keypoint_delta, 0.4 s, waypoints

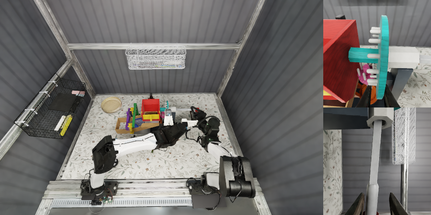R 186 656 508, -42 -2 91, 0 -100 -2, 36. L 29 677 460, -6 29 96, 100 1 6, 16. Camera 894, -1 78 63, 100 1 0

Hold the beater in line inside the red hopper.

R509499481499504499499495498 L502497480504502499495501499
